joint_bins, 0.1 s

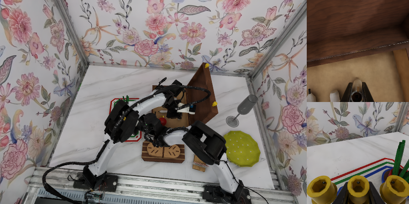R joints 56 129 69 49 -14 -2, 296 214 97, 33 92 -19, 94 -34 0, 26. L joints -39 132 109 -47 25 54, 360 -78 64, -2 -51 -86, -99 12 -5, 14. Camera -101 41 899, 54 4 -84, 9 -100 2

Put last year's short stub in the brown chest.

128 128 128 128 128 128 33 128 128 128 128 128 128 0
